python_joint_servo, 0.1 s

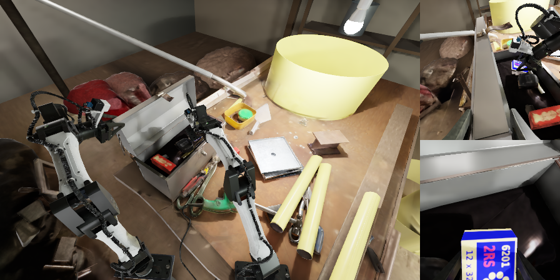R joints 28 142 144 -47 -3 -12, 562 93 187, 59 38 -71, 63 -77 11, 54. L joints 41 101 111 -61 67 60, 397 352 386, 78 -55 -30, -61 -77 -19, 43. Camera -96 -25 846, 68 3 -74, 6 -100 1
right.servo_j([0.494, 2.486, 2.511, -0.813, -0.057, -0.215])
right.gripper.move(0.054)
left.servo_j([0.708, 1.758, 1.939, -1.064, 1.178, 1.049])
left.gripper.move(0.043)

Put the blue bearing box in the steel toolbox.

right.servo_j([0.516, 2.529, 2.545, -0.747, -0.017, -0.189])
right.gripper.move(0.039)
left.gripper.move(0.020)
